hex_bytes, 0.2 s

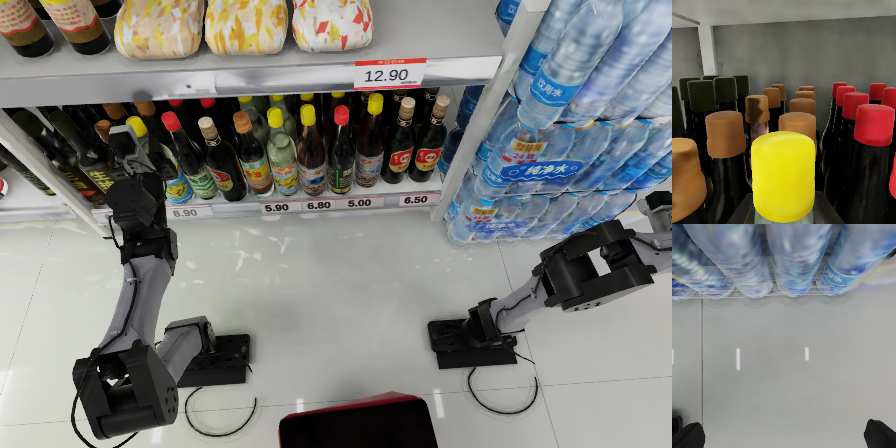R 593 699 311, -4 89 46, 100 2 5, 92. L -378 571 501, -22 -18 96, 97 1 23, 31. Camera 787, 0 88 47, 100 0 0

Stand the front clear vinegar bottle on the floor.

800800800800800800000913801836800800800FFF
